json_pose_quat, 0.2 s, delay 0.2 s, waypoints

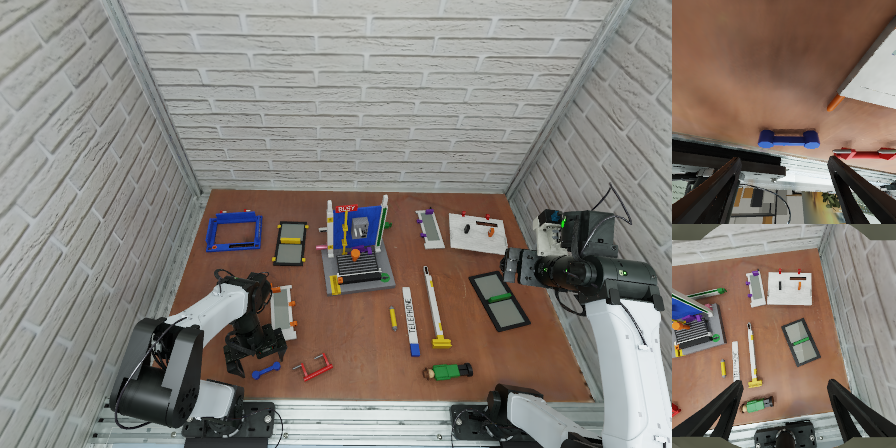R 247 -339 291, 55 -7 -83, -14 -99 -1, 88. L 113 246 45, -34 -13 -93, 41 -91 -2, 88. Camera -121 68 897, 62 0 -78, 1 -100 1
{"right": {"position": [0.247, -0.339, 0.291], "rotation": [0.017, 0.954, -0.068, 0.292], "gripper": 0.088}, "left": {"position": [0.113, 0.246, 0.045], "rotation": [0.028, 0.961, 0.207, -0.182], "gripper": 0.088}}

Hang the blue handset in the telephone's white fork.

{"right": {"rotation": [0.020, 0.954, -0.065, 0.293]}, "left": {"position": [0.114, 0.243, 0.027], "rotation": [0.039, 0.962, 0.211, -0.168]}}
